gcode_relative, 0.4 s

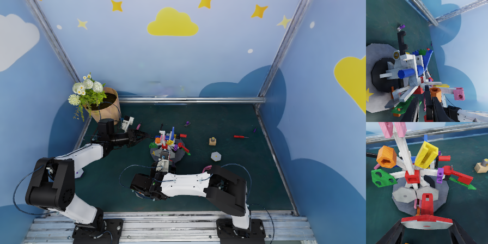R 247 21 136, 88 -12 -45, -17 -98 -6, 54. L 372 129 180, 38 -87 -30, -18 -39 90, 19. Camera -122 -54 889, 63 0 -77, 0 -100 0

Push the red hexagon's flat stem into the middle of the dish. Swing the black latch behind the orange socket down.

T1 G91 G1 X24.4 Y6.3 Z-9.8 A-0.8 B0.3 C0.8 S12.4
T2 G91 G1 X-19.3 Y36.1 Z9.8 A3.8 B-4.4 C-0.6 S18.3
